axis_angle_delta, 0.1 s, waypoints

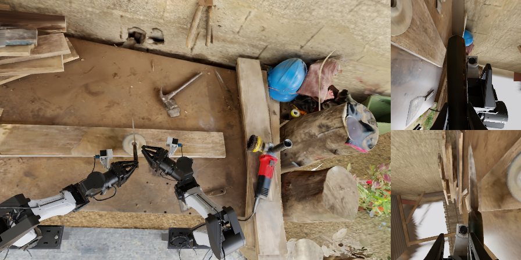R 323 -60 175, 54 83 -15, -16 -7 -98, 31. L 264 -29 157, 59 -79 -16, 23 -2 97, 22. Camera 14 11 1147, 38 -25 -89, 1 -96 28

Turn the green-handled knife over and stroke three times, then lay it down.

right position: 2.8 -4.1 -2.9; rotation: -0.76 0.23 0.61 17.8; gripper: 0.0
left position: -0.2 0.0 -1.1; rotation: 1.00 -0.05 -0.04 17.1; gripper: 1.0
